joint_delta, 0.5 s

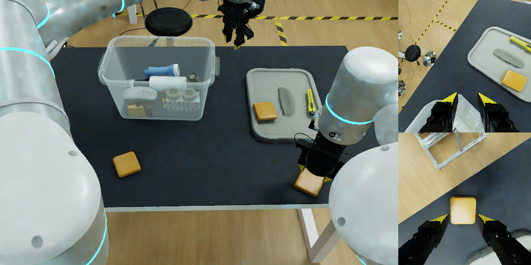R joints -124 75 -41 124 -82 57 -24, 539 -285 48, 0 0 -100, 55 83 0, 54. L joints 99 24 -7 71 94 6 -81, 912 -83 200, 23 -3 -97, -81 -56 -17, 37. Camera 53 44 795, 65 -2 -76, -2 -100 1

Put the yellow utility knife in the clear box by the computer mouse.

R500500500500500500500499 L557265510278417516237499
